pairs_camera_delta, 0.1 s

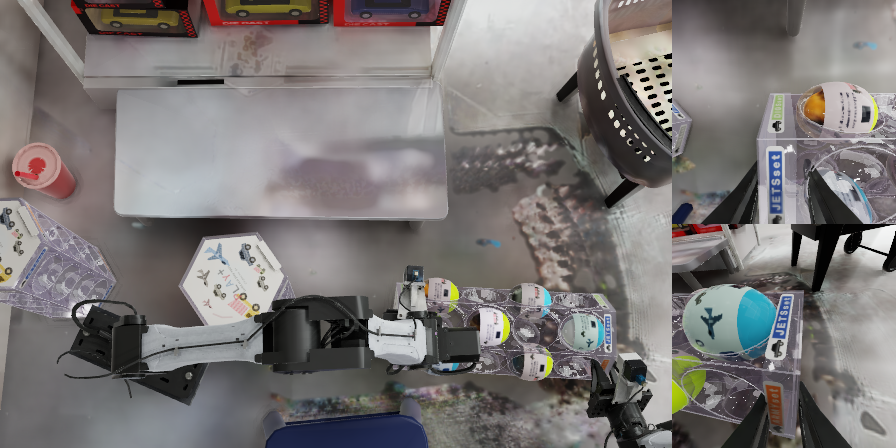R 492 258 1427, -13 -72 68, 99 -6 12, 28. L 131 176 1411, 2 -12 99, 100 6 -1, 44. Camera 1544, 0 -23 -97

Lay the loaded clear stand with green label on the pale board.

R: position x=+0 y=-1 z=-1 grip=-15 | L: position x=-2 y=+1 z=+0 rotation rx=+0.0 ry=-0.1 rz=+0.0 grip=-16
